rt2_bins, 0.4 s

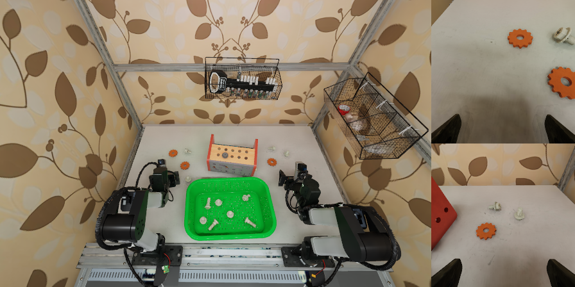R 344 -298 92, 96 1 -29, 1 -100 -2, 94. L 359 331 36, 79 16 -59, 19 -98 -2, 94. Camera -112 57 875, 63 2 -77, 1 -100 -1

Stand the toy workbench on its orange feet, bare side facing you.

0 147 145 124 125 146 146 38 146 105 136 129 134 85 39
